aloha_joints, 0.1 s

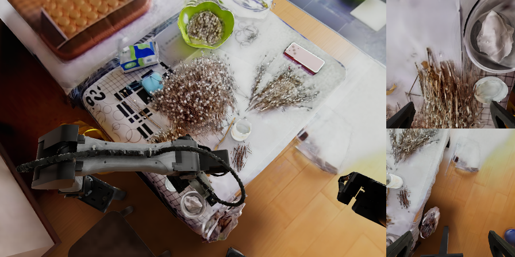R joints -14 78 99 -83 -5 -11, 280 -361 311, 47 -2 -88, -3 -100 1, 93. L joints -59 110 82 -58 0 59, 191 -6 65, 3 -5 -100, -89 46 -5, 93. Camera 95 -54 786, 31 15 -94, 43 -90 0
[-1.032, 1.923, 1.425, -1.016, -0.007, 1.022, 1.00, -0.241, 1.354, 1.719, -1.450, -0.092, -0.187, 1.00]

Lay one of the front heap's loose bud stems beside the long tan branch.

[-1.020, 1.909, 1.422, -1.018, -0.007, 1.021, 1.00, -0.241, 1.354, 1.719, -1.450, -0.092, -0.187, 1.00]
